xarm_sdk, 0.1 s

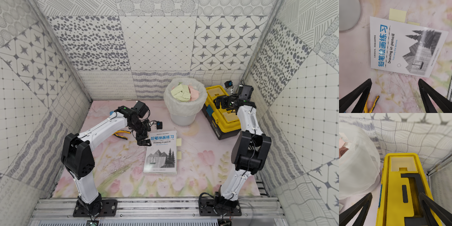R 529 -383 231, 79 21 -58, 26 -97 0, 94. L 323 54 142, 3 -36 -93, -99 -10 1, 94. Camera -113 -58 887, 63 0 -77, -1 -100 0
right.set_servo_cartesian([528.9, -382.7, 230.7, -179.9, -54.6, 15.0])
right.set_gripper_position(844)
left.set_servo_cartesian([323.2, 54.3, 142.4, 179.7, -21.2, -84.1])
left.set_gripper_position(850)

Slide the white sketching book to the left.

right.set_servo_cartesian([537.6, -377.8, 201.0, -178.6, -53.0, 15.0])
left.set_servo_cartesian([323.9, 12.2, 133.4, 180.8, -21.3, -85.5])
